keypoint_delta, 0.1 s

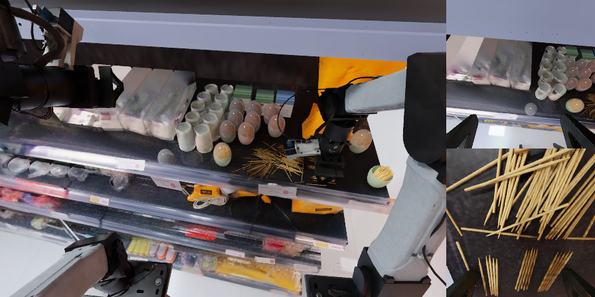R 260 559 389, 1 100 0, 14 0 99, 92. L -257 255 383, 10 56 82, 99 -2 -11, 92. Camera 572, -3 76 64, 100 4 0

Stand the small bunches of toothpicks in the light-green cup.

R500503501498499498498501498 L500500500
